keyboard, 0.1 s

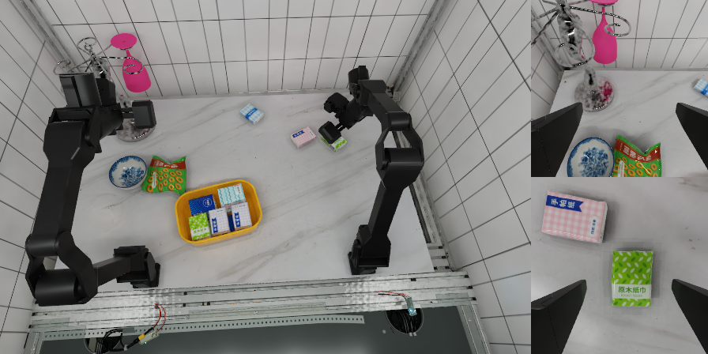R 241 816 610, -18 96 21, 75 0 66, 80. L -352 587 499, -6 62 79, 100 1 7, 86. Camera 893, 0 88 47, 100 0 0

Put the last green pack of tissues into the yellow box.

R> a2 r1
